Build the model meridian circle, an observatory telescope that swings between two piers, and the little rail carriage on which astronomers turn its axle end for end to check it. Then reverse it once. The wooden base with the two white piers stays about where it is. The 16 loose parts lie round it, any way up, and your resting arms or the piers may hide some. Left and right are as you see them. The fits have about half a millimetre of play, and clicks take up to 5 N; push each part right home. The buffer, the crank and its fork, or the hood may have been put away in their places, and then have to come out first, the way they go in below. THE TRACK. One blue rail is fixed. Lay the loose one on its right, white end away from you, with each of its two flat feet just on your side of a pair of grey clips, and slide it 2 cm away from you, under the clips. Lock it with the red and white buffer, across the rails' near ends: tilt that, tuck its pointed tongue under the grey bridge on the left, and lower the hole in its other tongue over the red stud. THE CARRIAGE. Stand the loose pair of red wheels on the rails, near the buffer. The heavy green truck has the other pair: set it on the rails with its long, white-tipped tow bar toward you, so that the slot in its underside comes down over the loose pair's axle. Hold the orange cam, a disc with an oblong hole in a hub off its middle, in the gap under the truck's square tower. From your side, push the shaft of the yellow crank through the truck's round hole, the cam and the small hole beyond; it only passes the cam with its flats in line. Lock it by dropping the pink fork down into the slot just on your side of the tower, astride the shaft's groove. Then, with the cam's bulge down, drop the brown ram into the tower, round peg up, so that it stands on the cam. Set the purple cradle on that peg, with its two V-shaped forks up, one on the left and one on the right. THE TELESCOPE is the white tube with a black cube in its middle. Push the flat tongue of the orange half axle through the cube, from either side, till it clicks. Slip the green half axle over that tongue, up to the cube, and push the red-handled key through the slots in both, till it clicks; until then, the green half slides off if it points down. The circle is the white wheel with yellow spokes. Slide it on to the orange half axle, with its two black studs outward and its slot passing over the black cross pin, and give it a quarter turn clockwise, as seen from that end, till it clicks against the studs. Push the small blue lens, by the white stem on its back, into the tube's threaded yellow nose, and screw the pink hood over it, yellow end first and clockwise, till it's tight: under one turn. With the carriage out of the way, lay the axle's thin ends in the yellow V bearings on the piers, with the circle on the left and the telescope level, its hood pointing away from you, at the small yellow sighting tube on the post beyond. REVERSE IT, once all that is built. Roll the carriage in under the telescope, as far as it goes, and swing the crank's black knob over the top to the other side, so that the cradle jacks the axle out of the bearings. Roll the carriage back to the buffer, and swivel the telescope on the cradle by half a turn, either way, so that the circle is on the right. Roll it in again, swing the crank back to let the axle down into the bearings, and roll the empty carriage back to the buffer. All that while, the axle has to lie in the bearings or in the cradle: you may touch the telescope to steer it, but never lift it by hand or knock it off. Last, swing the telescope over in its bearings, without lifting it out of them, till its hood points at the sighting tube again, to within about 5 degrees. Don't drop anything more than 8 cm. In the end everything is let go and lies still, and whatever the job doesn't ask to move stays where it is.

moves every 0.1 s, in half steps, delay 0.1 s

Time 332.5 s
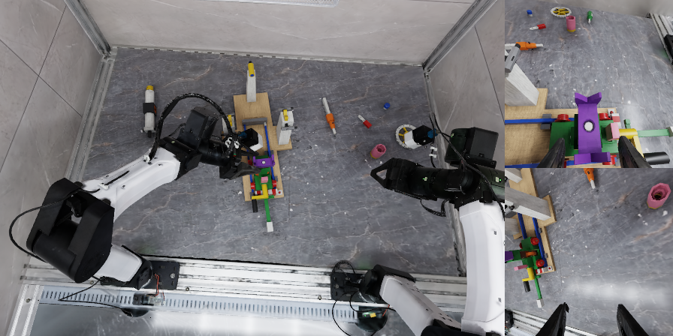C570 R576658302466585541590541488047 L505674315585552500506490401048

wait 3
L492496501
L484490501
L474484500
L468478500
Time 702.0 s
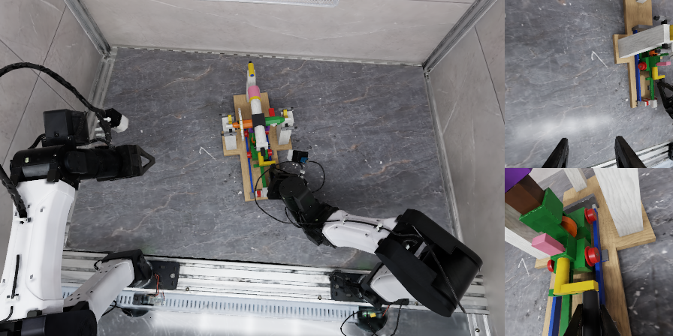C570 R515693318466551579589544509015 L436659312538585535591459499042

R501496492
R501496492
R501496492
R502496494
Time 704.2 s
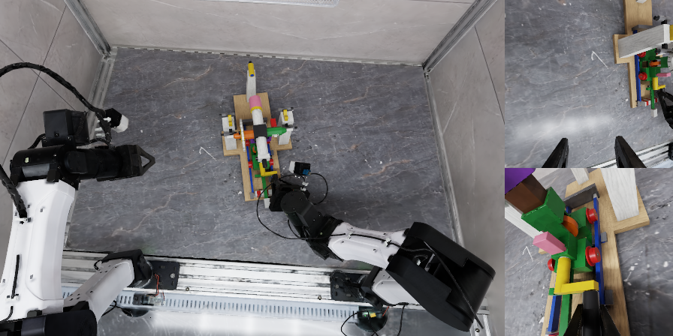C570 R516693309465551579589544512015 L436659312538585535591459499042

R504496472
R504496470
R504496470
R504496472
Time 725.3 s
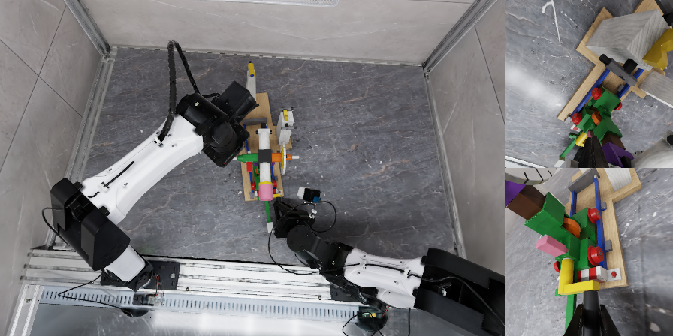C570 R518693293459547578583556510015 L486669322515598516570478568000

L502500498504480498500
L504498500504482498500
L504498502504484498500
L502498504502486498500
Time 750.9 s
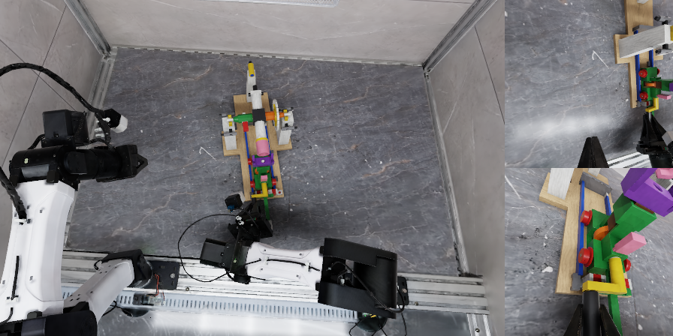C570 R501693292514548586589456510015 L435659311538586535591460500000

R503496486494500502500
R503496486494500500500
R503498488494500500500
R501498492
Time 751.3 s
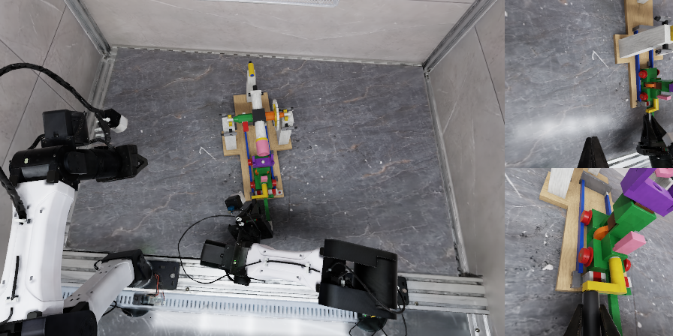C570 R501693291514549586589456510015 L435659311538586535591460500000

R502498496
hold
hold
hold
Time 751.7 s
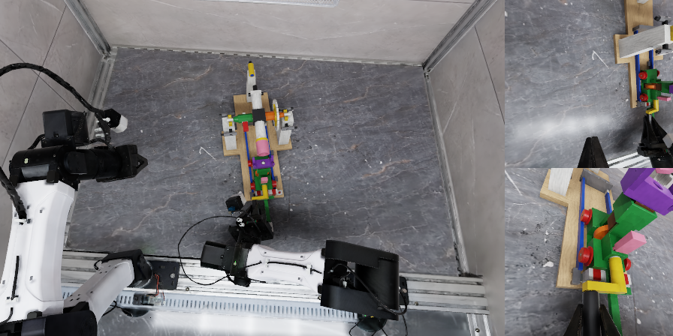C570 R501693291514550585589456511015 L435659311538586535591460500000

hold
hold
hold
R500498500500500500514
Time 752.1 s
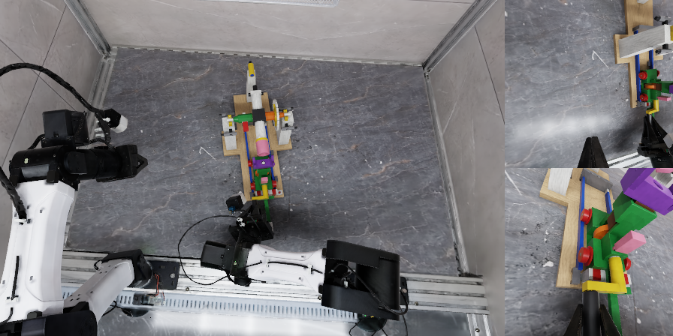C570 R501693291514550585590457511015 L435659311538586535591460500000

R500498500500500500512
R496496502502500502507
R490494505504500506500
R488492507504500506500
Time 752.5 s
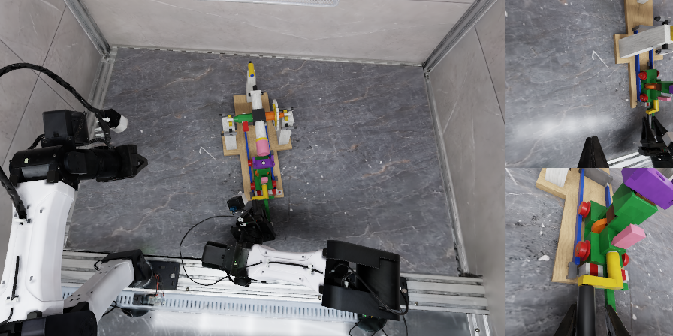C570 R503694290516552584588454512026 L435659311538586535591460500000

R488492507504500506500
R488492507504500506500
R490492507504500506500
R492494505504500504500
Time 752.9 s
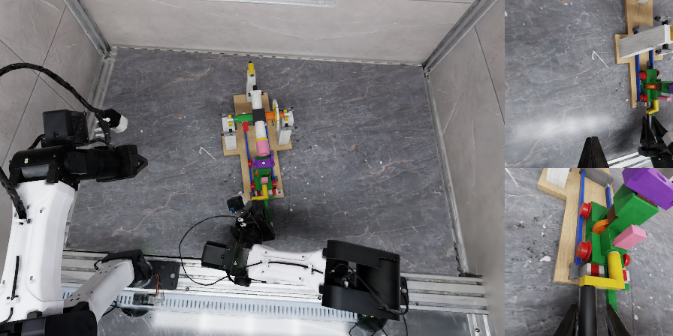C570 R502694290515552584589455512026 L435659311538586535591460500000

R494494504
R496494504
R498494504
R500496504
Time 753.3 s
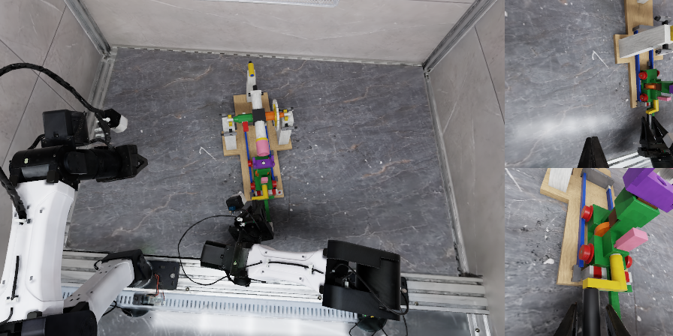C570 R501693290514552584590457511026 L435659311538586535591460500000

hold
hold
hold
hold
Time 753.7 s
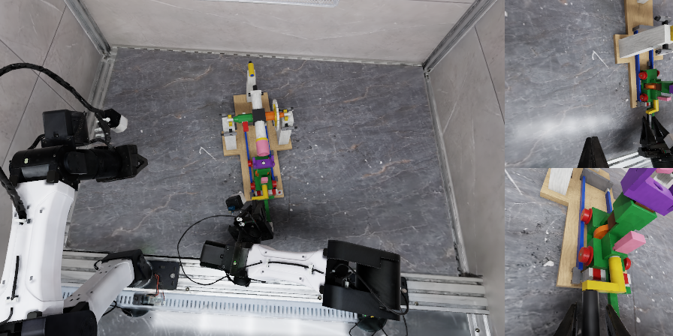C570 R501693290514551585589457511026 L435659311538586535591460500000

hold
R499496490 L504500502504504502540
R497488482 L508502503510508505540
R496486474 L513502507517514507531
R498484470 L517502507523516510507
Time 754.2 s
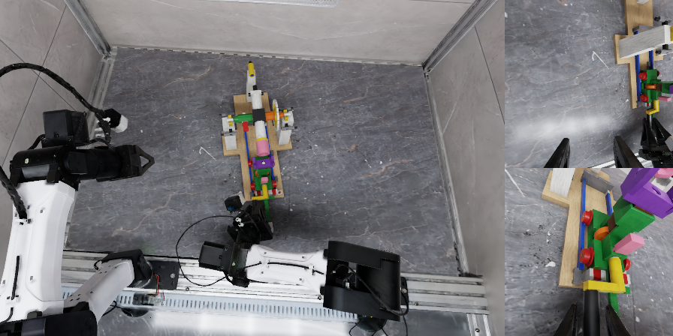C570 R500692290514551585590457511026 L436659312538585536592460499041

R504484472498502500500 L517498511529520512500
R508484475 L517496513531520512500
R514480477 L515496517533520514500
R516474477496504502500 L517498517533522514500
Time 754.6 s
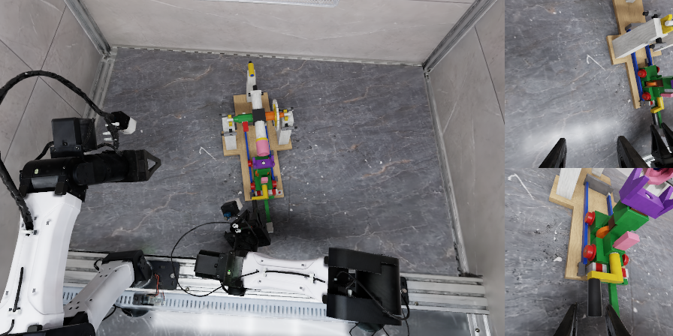C570 R499689286513551585590457512026 L439660312538583541592464487045

R533472488492506507500 L517496519535522514500
R546470497489506511500 L517494521535522514500
R565476505483508515500 L517492521537522513500
R579488509477508516500 L518492523537522515500
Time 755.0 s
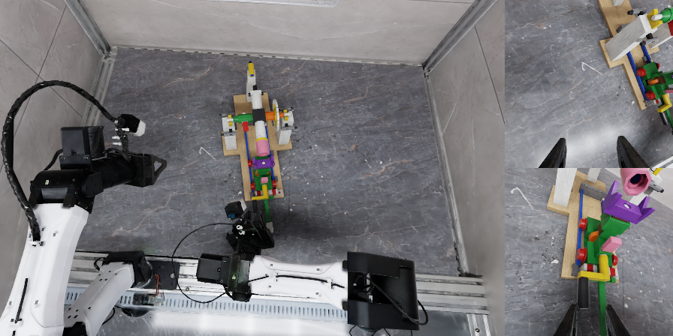C570 R501682285511551585592462511026 L442661312539579547592470473045

R583496514473510516500 L518492523539522513500
R577500513469508518500 L518490523539522513500
R573502511467506520500 L518488523539520513500
R571506509467504520500 L520486525539520513500
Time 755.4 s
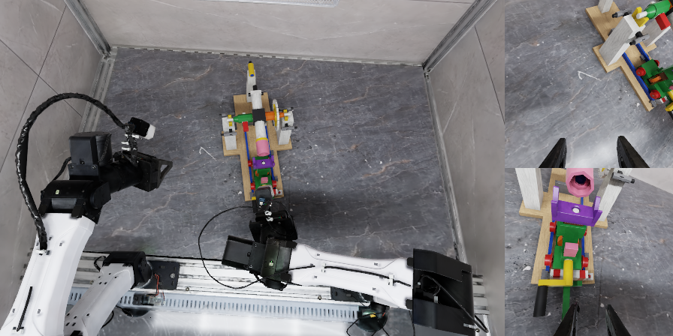C570 R515676289511559580596473507026 L446662313541575552589479460045

R569510509465502518500 L520484525539520513500
R565514509463502517500 L520484525541520513500
R561518508463500517500 L520484523541522513500
R559520506461498517500 L520482523541522513500
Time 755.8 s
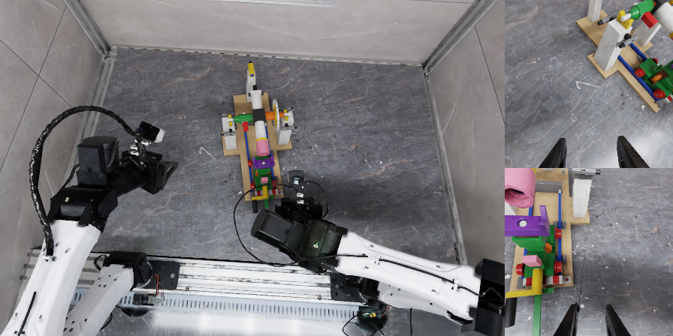C570 R528671294509568573599486502026 L449663314543569558585489449045

R558522500463496517500 L522480525541522511500
R556520496463494519500 L524480522543522511500
R555516488465490522500 L524478522543522511500
R555512486468488526500 L525476520543522511500
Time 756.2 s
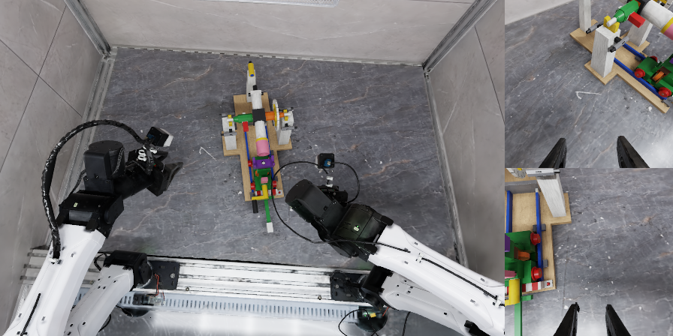C570 R541669298505576564600496497026 L452664315546564562580501439045

R553506484472486530500 L526474522543522509500
R547502483474486532500 L526474522543522509500
R543500485474484532500 L525474520543522509500
R537496487474482534500 L529472518545524509500
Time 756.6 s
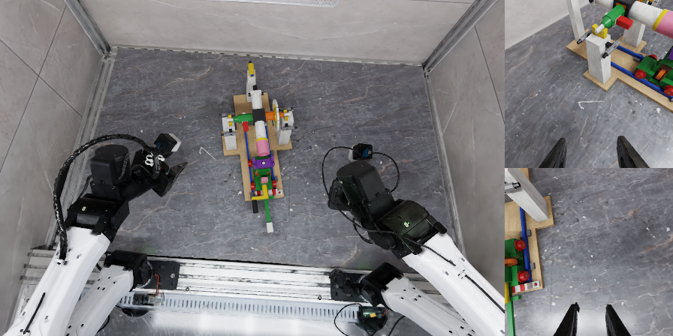C570 R555666299498581558599509491026 L455665316549558565573514433045

R533488492477482538500 L531472518545526507500
R526472500481480541500 L531470516545526507500
R520468505485480541500 L533468516545526507500
R515470507487478541500 L535470514543526507500
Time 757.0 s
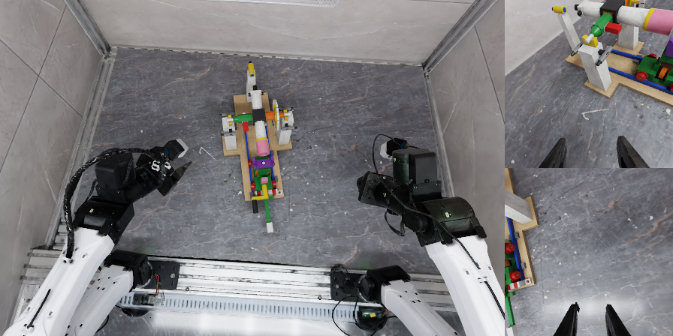C570 R569663299490586550597520484026 L458665317553551568565527429045

R506478504487478539500 L535474514543526507500
R500480504491480537500 L533476514541526507500
R492480503494482532500 L533474512543526507500
R490482505496484530500 L533472512543526507500
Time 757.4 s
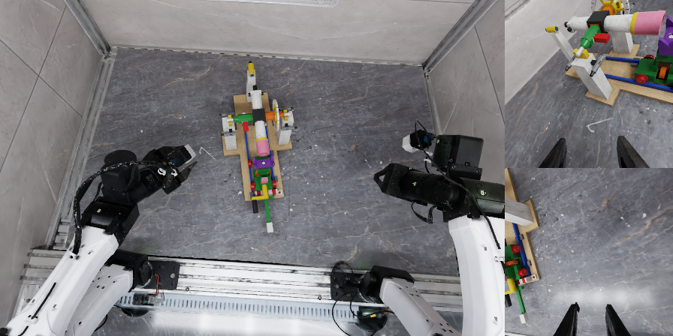C570 R577660301480588544594530482026 L462665318558545568555540427045

R482486503498484526500 L535472510543528507500
R476490504502486522500 L535472510543528507500
R470494502503488520500 L535472508543528507500
R472494504503490518500 L534472506543526507500
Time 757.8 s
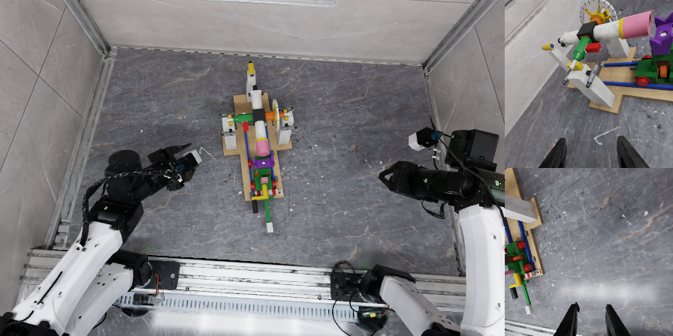C570 R579659301475588541593534484026 L465666319563539567545552427045

R474494506503492518500 L532472506543526507500
R474494506503492518500 L532472504543526507500
R476494506503492516500 L532472504542526505500
R482496505503494512500 L534474502542528505500
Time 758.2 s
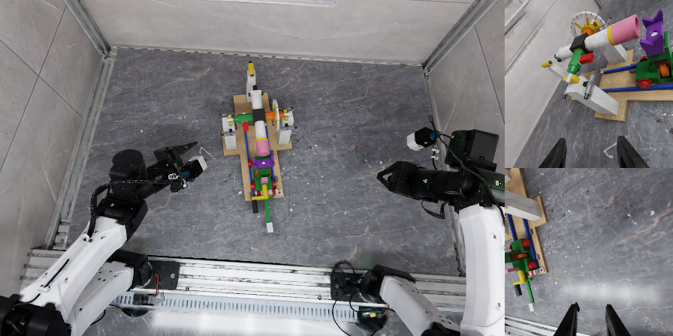C570 R578659301471587541592537486026 L468666320568533565534564431045

R486496503501496510500 L534474502543528507500
R492498503500498506500 L534474500543528507500
R496498502 L532472498543528507500
L532474498542526505500
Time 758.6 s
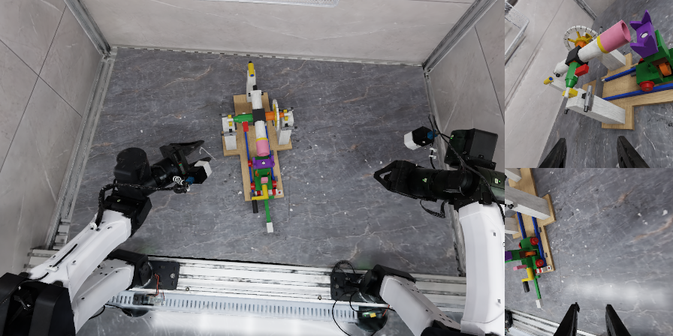C570 R576658301466585541590542488026 L472666321574528561524574437045

L532476496541526507500
L532478496541526507500
L532478496541528507500
L532478498541528507500
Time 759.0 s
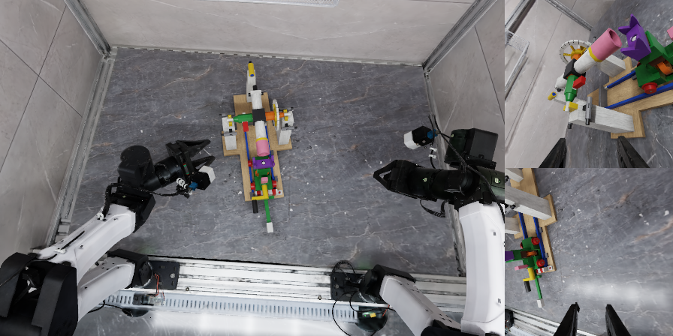C570 R575658302466585541590542489026 L475667321579524556513583446045

L532476498540528505500
L532470500542526505500
L534464502544526505500
L534462504546528505500
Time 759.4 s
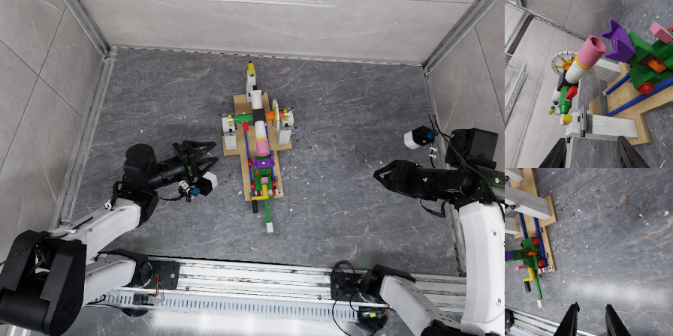C570 R575658302466585541590542489026 L478670320584522550503589455045

L532466506544528505500
L532470504544526505500
L532472502542526505500
L532474500542528505500
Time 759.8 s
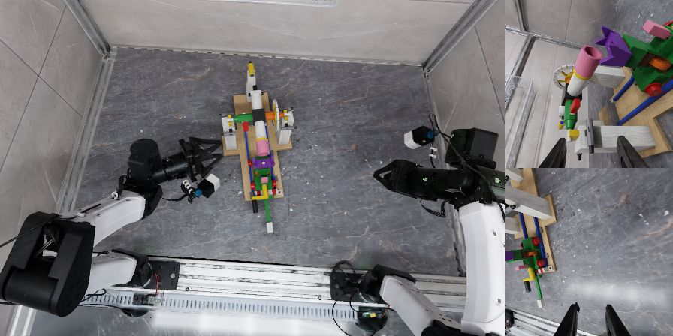C570 R575658302466585541590542489026 L481670321588519544495595469045

L530474502540528505500
L530478502540526505500
L532480500538526505500
L534482500538526505500
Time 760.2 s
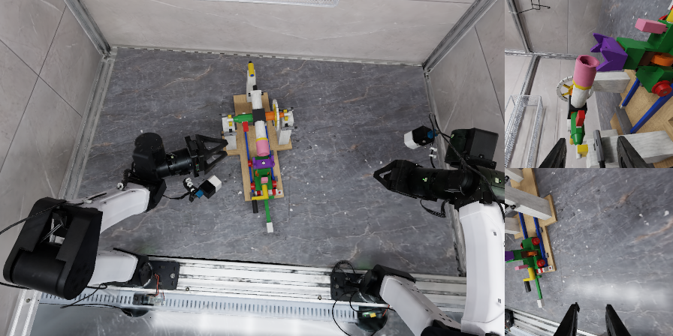C570 R575658302466585541590542489026 L484669322592516537488598485045

L536482499534526504500
L536484499532524504500
L538488501524518502500
L536490501518512501500
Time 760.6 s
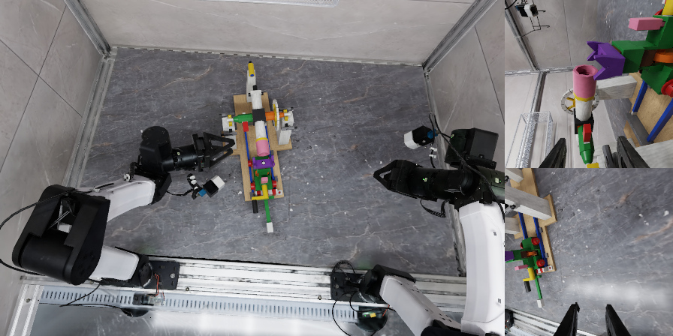C570 R575658302466585541590542489026 L488669323594515529484599500045

L532492502512508499500
L528490506510506497500
L525486510508502497500
L523484512508500497500
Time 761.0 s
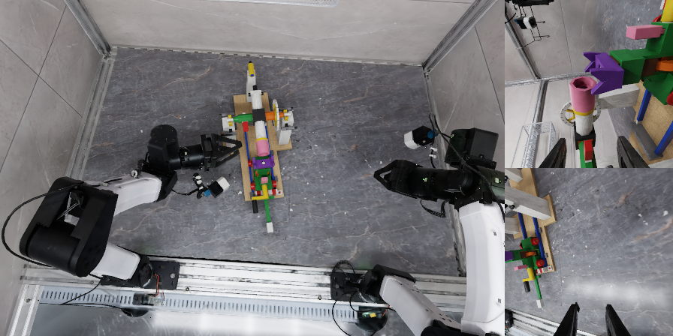C570 R576658302466585541590542488026 L493671322596515525483598504045

L523486512508500497500
L523488512506498498500
L519490513506498498500
L513486511506498498500
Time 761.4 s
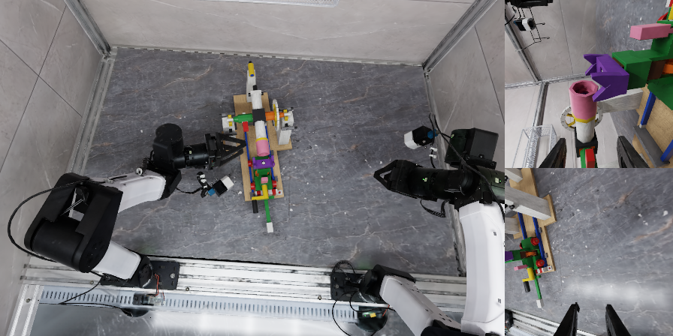C570 R576658302466585541590541488026 L495671323596515524483598505045

L509484511506498496500
L507484510506498496500
L507486508
L507486508
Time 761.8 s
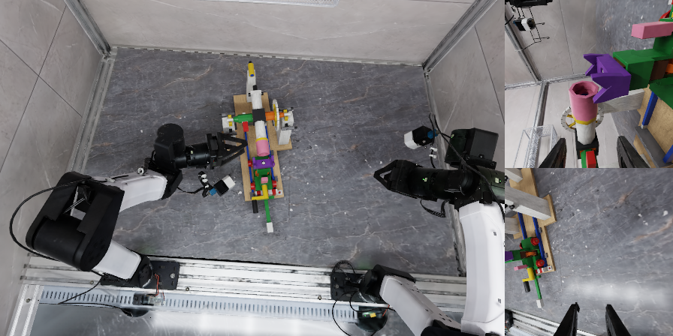C570 R576658302466585541590541488026 L496670323596515525483598506045

L506488506
L504492504
L502496502
hold
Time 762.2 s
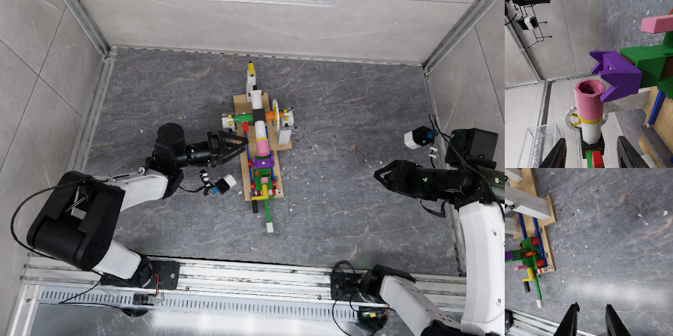C570 R576658302466585541590541488026 L496669324596513526484598508045

hold
hold
L508500501
L516502505
L523504506
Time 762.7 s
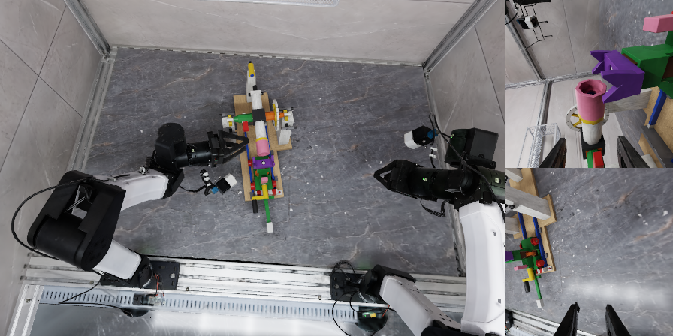C570 R576658302466585541590541488026 L497669324596513526485599508045

L523504506
L521504507
L523502508
L523502510
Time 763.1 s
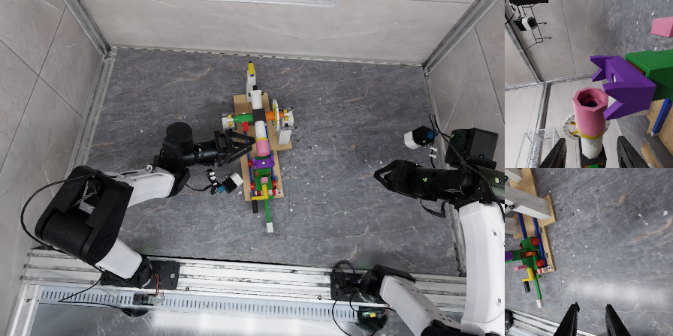C570 R576658302466585541590541488026 L501670325596513525485599507045

L523502508
L523502508498498500500
L523502508
L519500509
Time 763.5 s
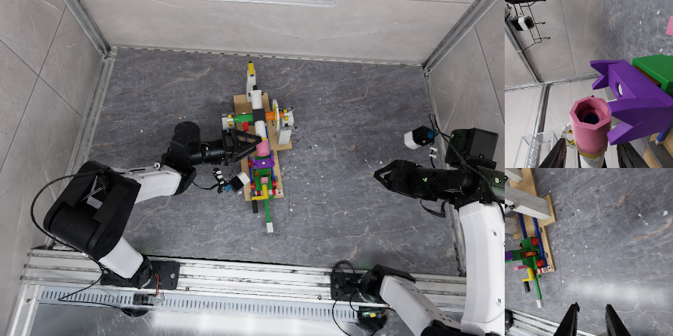C570 R576658302466585541590541488026 L506670326596513525484599507045

L515500507
L512500505
L514500505
L510496503
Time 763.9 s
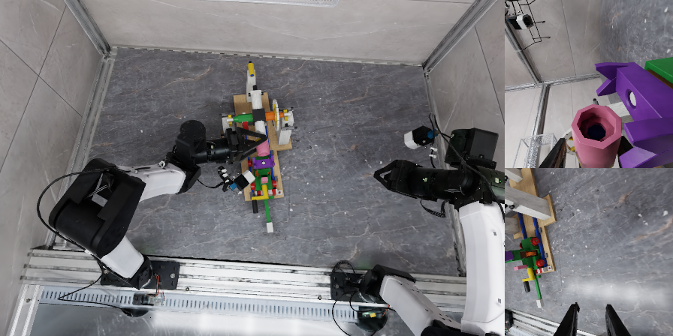C570 R576658302466585541590541488026 L508670327596513525485599507045

L504494504496500500500
L500492502
L498490500492498501500
L498486500482498501500
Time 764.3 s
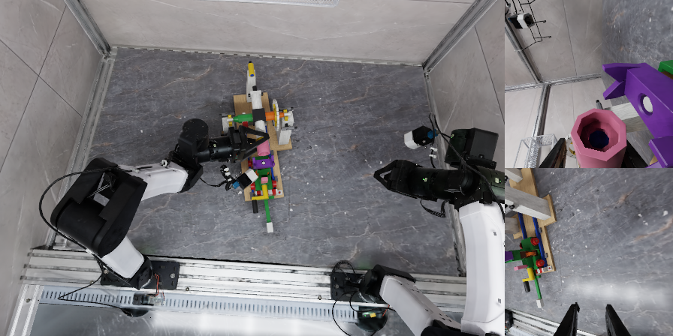C570 R576658302466585541590541488026 L510669327596513525485599506045

L496480500474496500500
L496470502470494498500
L494462500468494496500
L492462503466494496500
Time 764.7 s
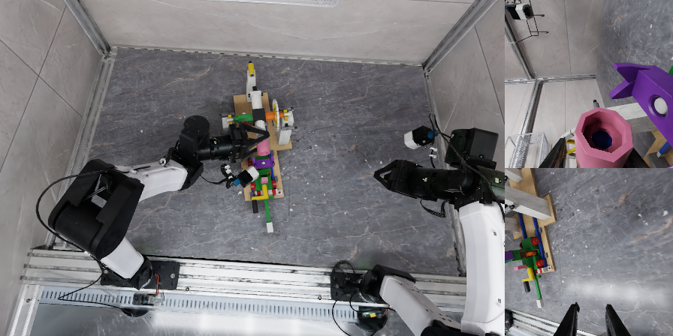C570 R576658302466585541590541488026 L510668328595516525485599494045

L492464505464492497500
L492466505462492497500
L492468503462492497500
L490468503462492497500
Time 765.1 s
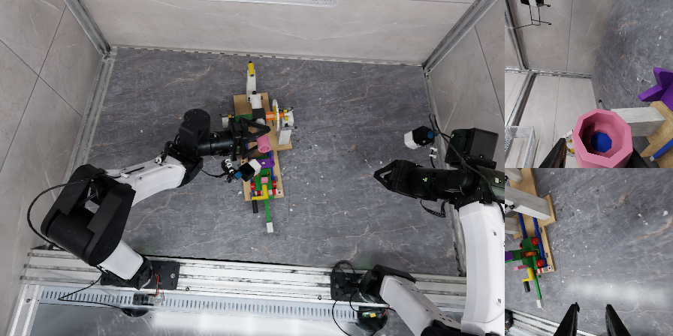C570 R576658302466585541590541488026 L510664329595519525487596477045

L490468505462492497500
L488466505462492497500
L488466507462492497500
L487462509460490497500
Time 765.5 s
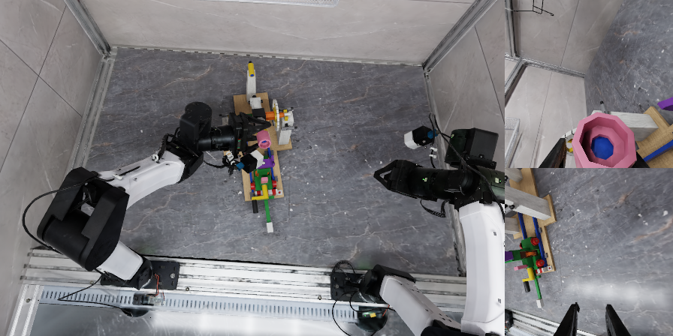C570 R576658302466585541590541488026 L511661330595522524490591459045

L487458509456488497500
L485456509452488495500
L485456509450486496500
L483460509450486496500
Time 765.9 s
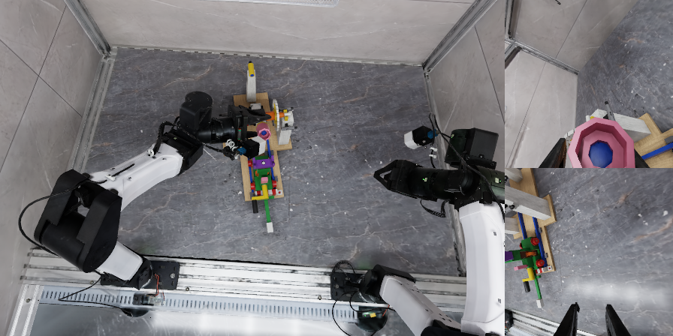C570 R576658302466585541590541488026 L511657333594526524494580440045

L483462509448486496500
L483462511449486494500
L483462513449486492500
L483466513449486490500
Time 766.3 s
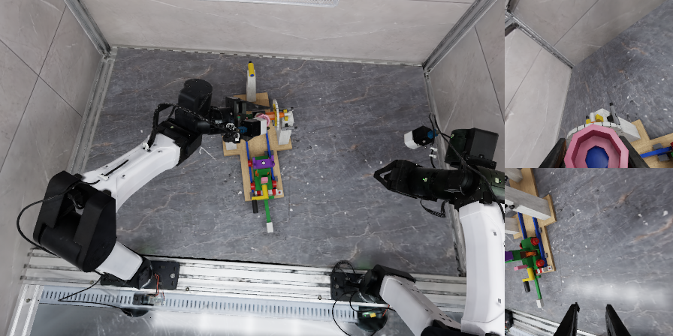C570 R576658302466585541590541488026 L510652336593529524501563422045

L485472515449486490500
L487480515449488490500
L489488515453490491500
L489498513459492493500
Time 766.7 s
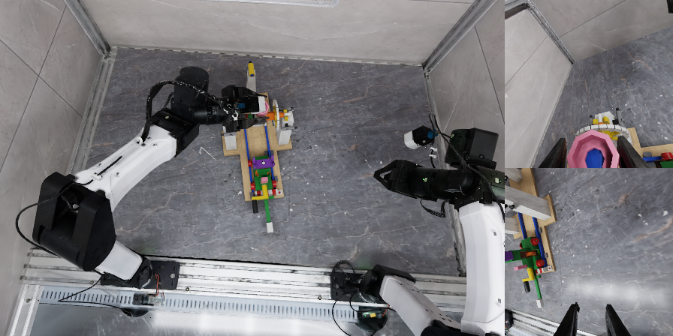C570 R576658302466585541590541488026 L509646340592529526511545411045

L491504509462494495500
L491502509466496494500
L491498511468496494500
L491498509472498494500
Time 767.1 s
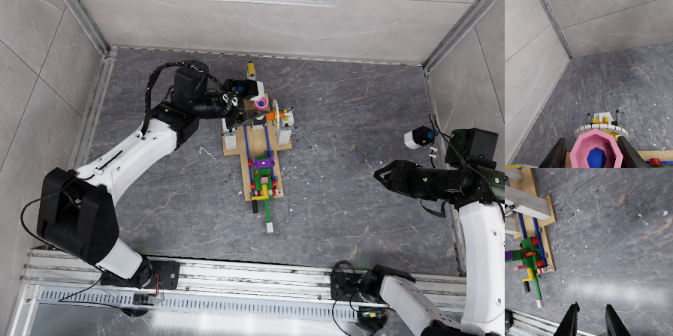C570 R576658302466585541590541488026 L509646344591531526517529406045

L492498503480500495500
L494500496488502497500
L494500494494504498500
L493500492
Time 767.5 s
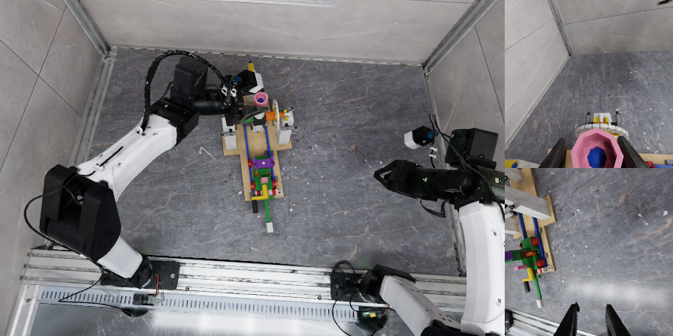C570 R576658302466585541590541488026 L508646345591532526520520404045

L494498494
L494498494
L496498494
L498498496
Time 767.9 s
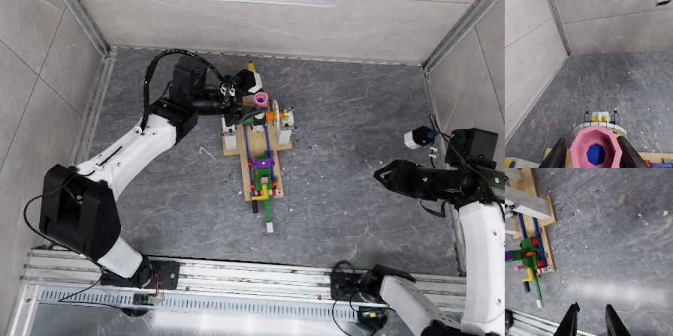C570 R576658302466585541590541488026 L508646345592532524519518404045

L500496496
hold
hold
hold
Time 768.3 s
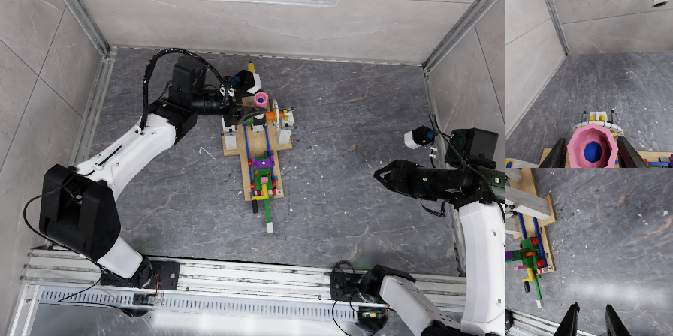C570 R576658302466585541590541488026 L508646344592532523518517403045

hold
L498498506496498498500
L497498510492496499500
L497498512486494497500
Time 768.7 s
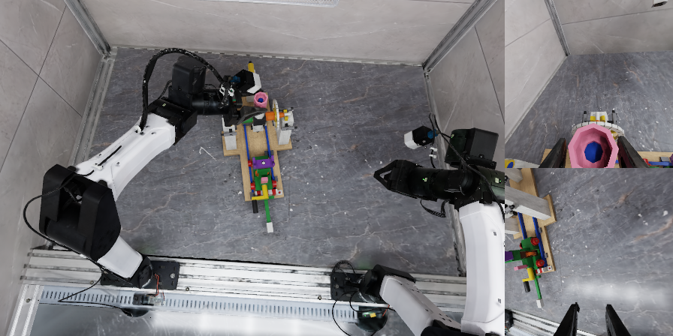C570 R576658302466585541590541488026 L508645345592532523518518403045

L499504512480494495500
L499510512476492496500
L499514514474492496500
L497514520466490494500
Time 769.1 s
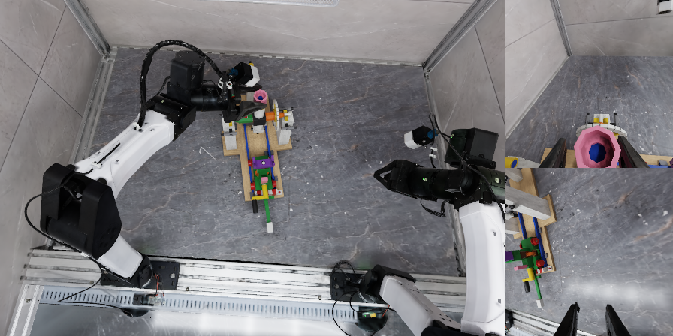C570 R576658302466585541590541488026 L507644347592531524521512403045

L498514528457486493500
L496516532451484491500
L496518530447484490500
L496522528445484490500
